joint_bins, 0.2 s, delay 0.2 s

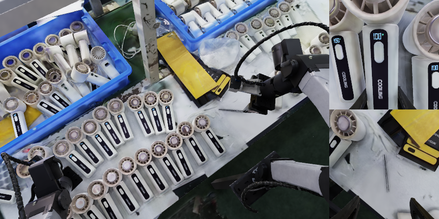R joints -32 78 59 -65 -16 -74, 230 -380 120, 24 19 -95, 68 -73 3, 73. L joints -11 97 53 -21 -12 -21, 369 256 32, 44 13 -89, 23 -97 -3, 39. Camera 150 1 761, 30 -20 -93, -56 -83 -1

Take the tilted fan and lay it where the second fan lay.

127 132 128 130 129 123 203 128 130 128 129 128 127 67
